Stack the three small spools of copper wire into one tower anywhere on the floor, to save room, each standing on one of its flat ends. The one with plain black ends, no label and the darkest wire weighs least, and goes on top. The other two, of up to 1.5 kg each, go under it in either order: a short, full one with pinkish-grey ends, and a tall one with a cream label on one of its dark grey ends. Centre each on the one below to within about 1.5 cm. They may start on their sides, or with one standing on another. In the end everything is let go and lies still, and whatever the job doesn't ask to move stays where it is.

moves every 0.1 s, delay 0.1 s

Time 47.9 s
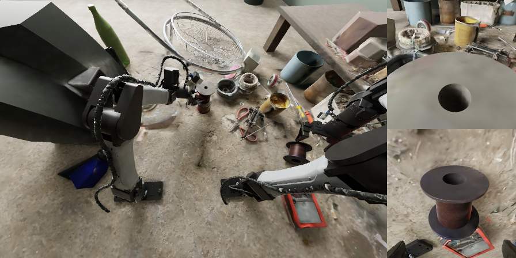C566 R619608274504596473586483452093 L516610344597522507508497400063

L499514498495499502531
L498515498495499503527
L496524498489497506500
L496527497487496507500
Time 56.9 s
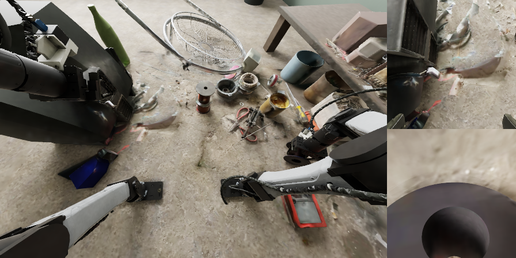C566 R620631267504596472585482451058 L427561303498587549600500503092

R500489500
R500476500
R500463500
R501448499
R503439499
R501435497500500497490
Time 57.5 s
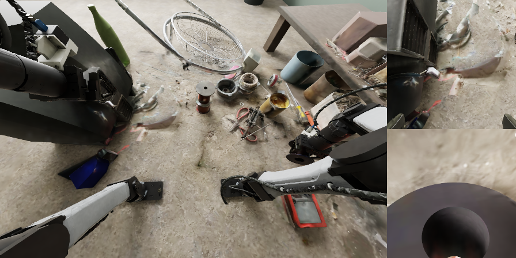C566 R620625268501596472586485451058 L427561303498587549600500503092

R497434494500500497490
R494441492
R493448491
R492461491
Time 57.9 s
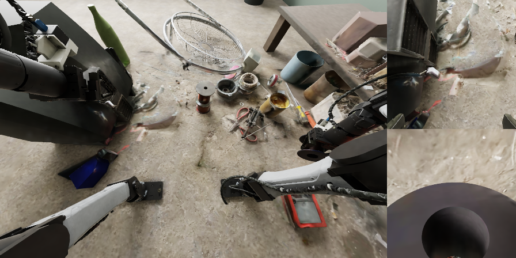C566 R622612270501596472586485451058 L427561303498587549600500503092

R494469492500500497490
R495474493501500496490
R497475494501500495490
R499475495502500494490
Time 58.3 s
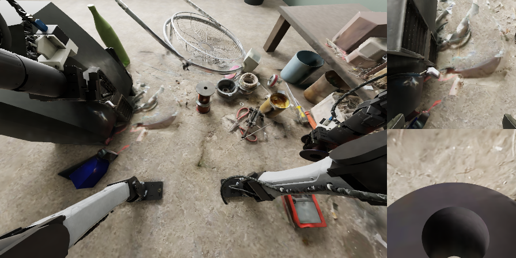C566 R620610269499596471586486451058 L427561303498587549600500503092

R499476496502500494490
R500477496502500494490
R500483496501500495490
R501492497
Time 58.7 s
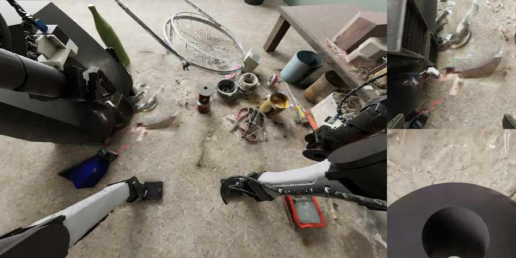C566 R620604268502596473586484451058 L427561303498587549600500503092

R502500498
R503503499
R504503501
R503504501
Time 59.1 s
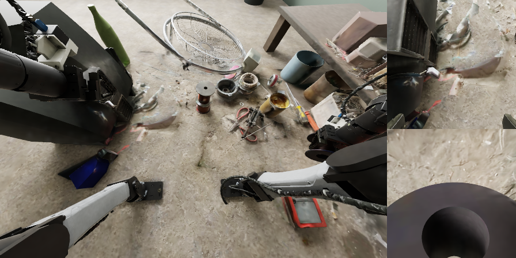C566 R619602267504596473585483451058 L427561303498587549600500503092

R503504501
R503504502
R502503501
R501503501
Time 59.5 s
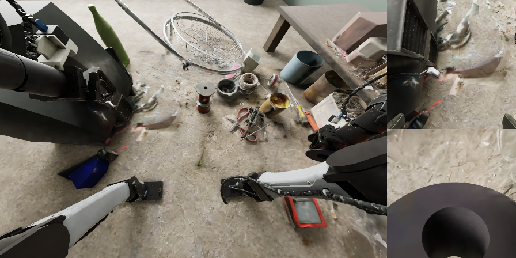C566 R620602267505596473585482451058 L427561303498587549600500503092

R500503500
R500503500
R499503500
R496497502500498499490
R493491504500497497490
R486480509501495492490
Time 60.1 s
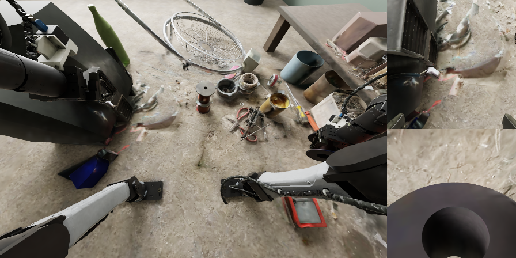C566 R620602268505596473585481451058 L427561303498587549600500503092

R479468514503492487490
R469455520506490482490
R464447521508490479490
R461447521509491479490
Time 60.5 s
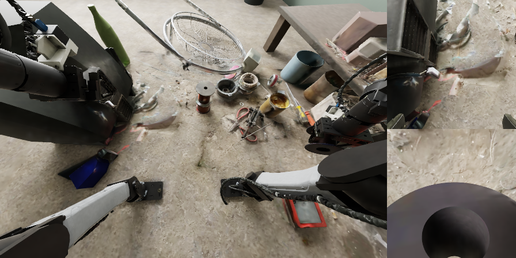C566 R615595274520595477587472460058 L427561303498587549600500503092

R462450522510492479490
R464453525513493479490
R466451530517494477490
R471455530520497478490
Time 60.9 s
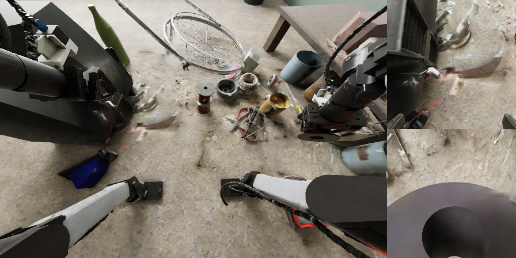C566 R599582282537592487588461472058 L427561303498587549600500503092

R475458529521499480490
R481463525521501482490
R482465526522501483490
R481465529524500484490
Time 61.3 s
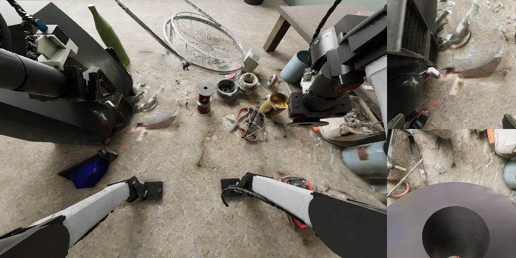C566 R587575290549587502585453475058 L427561303498587549600500503092

R480464530525500485490
R479464532527500486490
R478465534529500487490
R479467535529500488490
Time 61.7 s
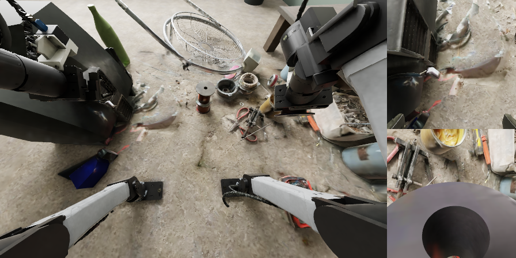C566 R576571297555582516582449476058 L427561303498587549600500503092

R478468539531500489490
R477469542532500490490
R477470543532501491490
R474473545532501493490
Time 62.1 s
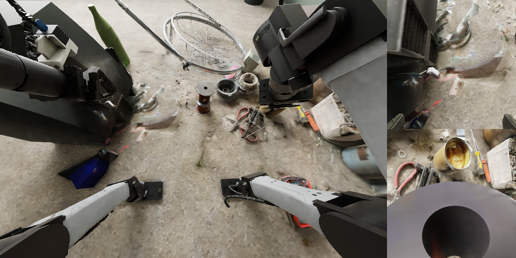C566 R566568303558575533582449474058 L427561303498587549600500503092

R472475546533500494490
R472475545533500495490
R471476545533500497490
R470477545534501498490
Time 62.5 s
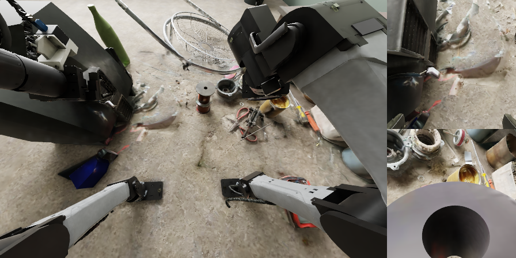C566 R556567312556568548583452471058 L427561303498587549600500503092

R471476544534501499490
R468476545535501501490
R467475546536501504490
R468473544536501505490
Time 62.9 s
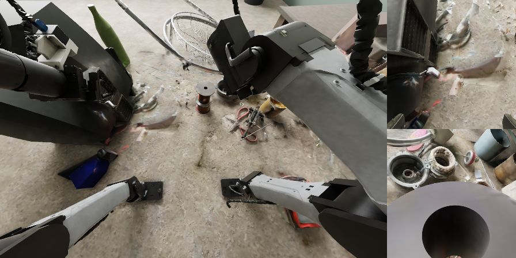C566 R546569321553560560585456470058 L427561303498587549600500503092

R466473544536500507490
R464472544537500508490
R466471542536500509490
R464472542537500512490
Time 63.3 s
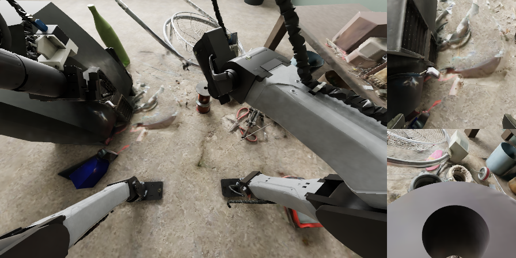C566 R536573330546552572588464470058 L427561303499587549600500503092

R464472541537500514490
R466470539537501516490
R469469535535502516490
R474466531533502516490
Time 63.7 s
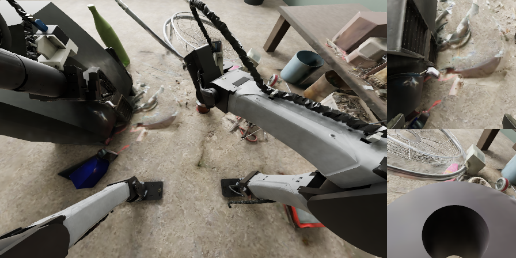C566 R526580338540544580591471471058 L427561303499587549600500503092

R478463526531503516490
R482461522529503516490
R484459520528503516490
R488457516526504515490
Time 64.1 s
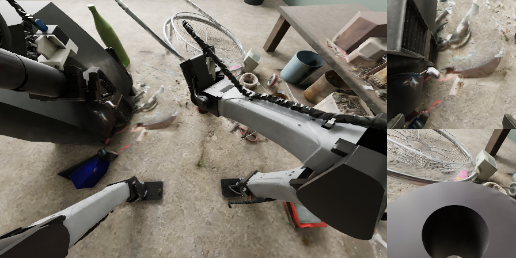C566 R521583343536539585593478471058 L427561303499587549600500503092

R489458515525504514490
R489460514524504513490
R489462513523504513490
R489464513522503513490
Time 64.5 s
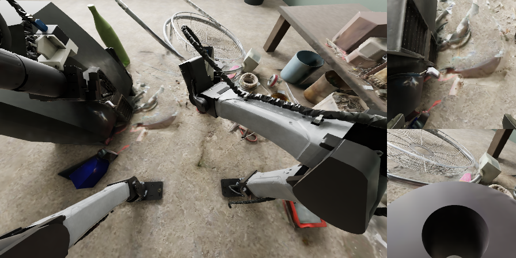C566 R520584345535537586594481470058 L427561303499587549600500503092

R489464513522503513490
R490462512522503513490
R491459511522503513490
R492457510522503513490
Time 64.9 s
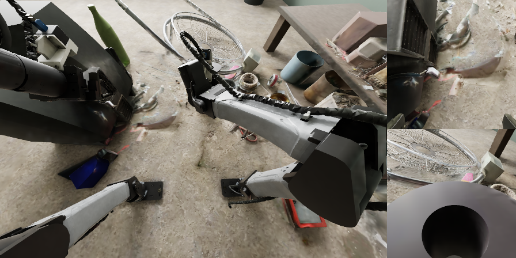C566 R519586346534536587594482470058 L427561303499587549600500503092

R492456509521503513490
R492457509521504513490
R492457509521504512490
R493458509520503512490
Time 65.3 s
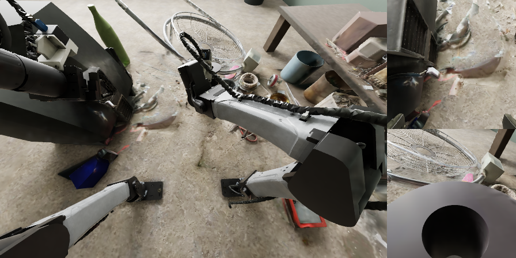C566 R518586346535535587594482470058 L427561303499587549600500503092

R494461510519503512490
R495465510517502512490
R495468509515501511490
R494473507513500510490
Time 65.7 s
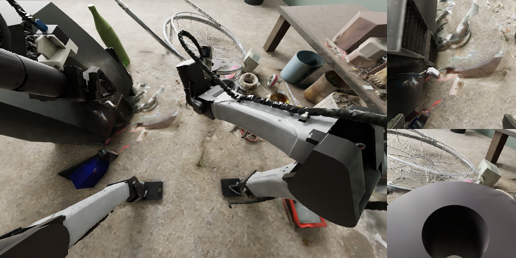C566 R518582347536530588593487466058 L427561303499587549600500503092

R494477506510499509490
R495480505508499507490
R495484504507499506490
R496486503505499505490
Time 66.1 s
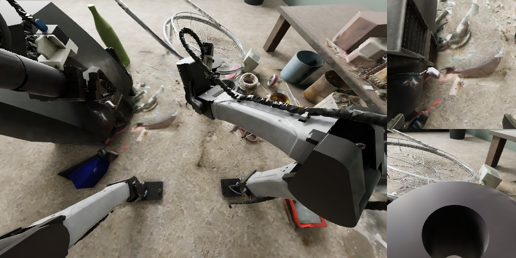C566 R517579348536526590593493465058 L427561303499587549600500503092

R497489502504499504490
R498492501502499502490
R499496500
hold
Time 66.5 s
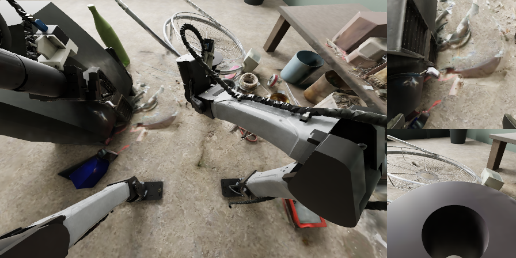C566 R516576349535523591593497465058 L427561303499587549600500503092

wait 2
R499504499
R499510499
R499521499
R500530499
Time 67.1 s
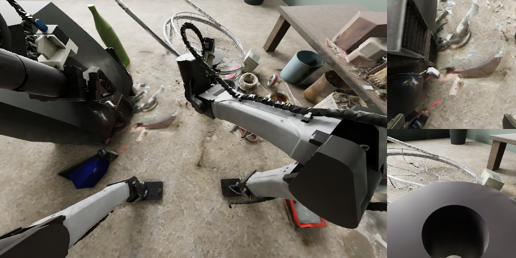C566 R516575349535522591594498465058 L427561303499587549600500503092

R500534498
R500539498496499498490
R500538499496499497490
R499538500496499498490
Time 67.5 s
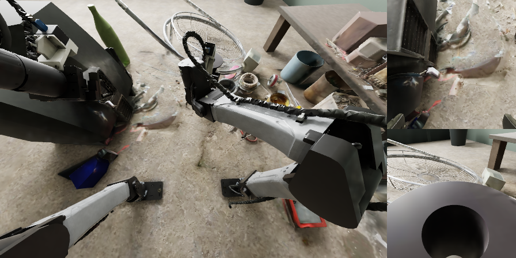C566 R517578348534521592594501465058 L427561303499587549600500503092

R498539500496499497490
R498541500495499496490
R498540501494499496490
R498541500494499495490
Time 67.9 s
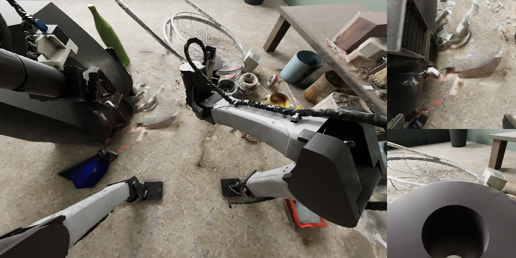C566 R517580348534519592593503465058 L427561303499587549600500503092

R499541500494499495490
R499542500494499495490
R499541500493499495490
R499539500493499495490
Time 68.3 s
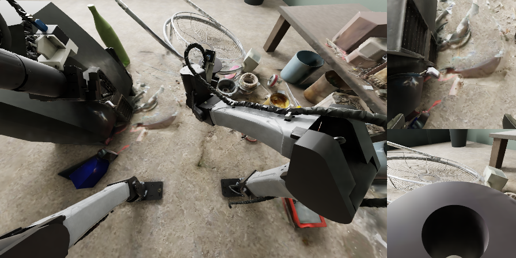C566 R517582348534519592593504465058 L427561303499587549600500503092

R499536499493499495490
R499535499493499495490
R500535499493499495490
R500535499493499495490
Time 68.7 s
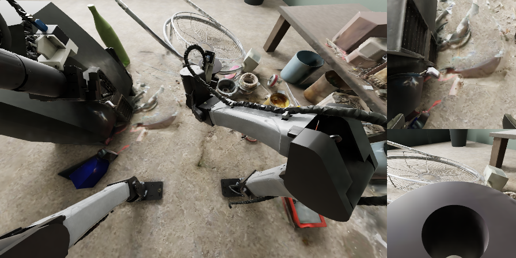C566 R517583348534519592593504465058 L427561303499587549600500503092

R500532499493499495490
R499522499495499496490
R499508500
R499498500
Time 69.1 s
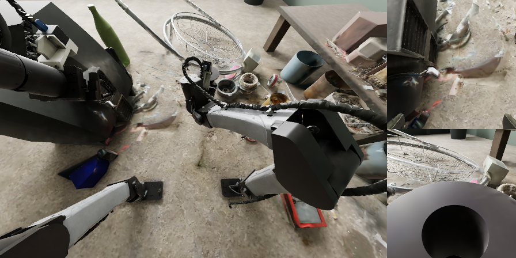C566 R517592348535523591594498465058 L427561303499587549600500503092

R499497500
R499497500
R499497500
R499498500
R499498500
R500498500
R500498500
R500498500
R500498500
R500501499
R500503499
R501508499498500499490
R501512498497500498490
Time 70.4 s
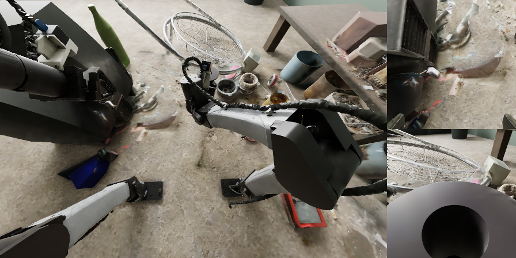C566 R516592348534523591594497466058 L427561303499587549600500503092

R501515497496499497490
R501515497496499497490
R501514498496499497490
R501514498495500497490
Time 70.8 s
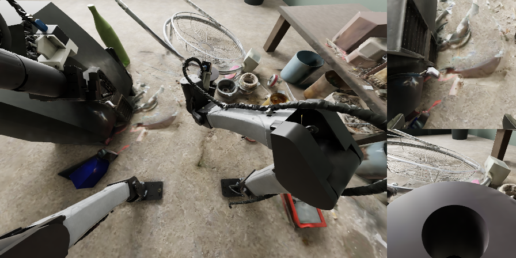C566 R516592348534523591594498466058 L427561303499587549600500503092

R501514498495500497490
R501514498495500497536
R501514498495500497536
R501515498495499497530
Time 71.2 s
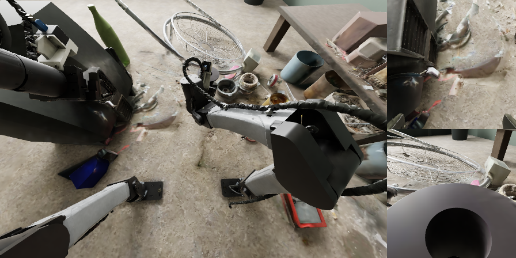C566 R516591348534521592594500466077 L427561303499587549600500503092

R502522496492499494500
R502526496490499493500
R503526496490499493500
R503525496490499493500
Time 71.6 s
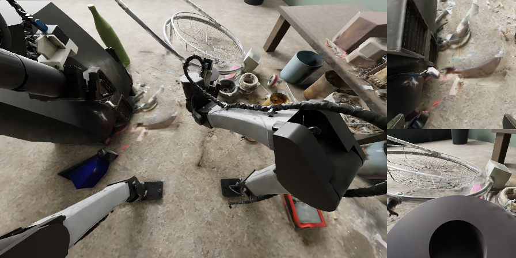C566 R516589349533519592594503466092 L427561303499587549600500503092

R502517497494500495500
R501507499497500498500
R501504499
R500504500
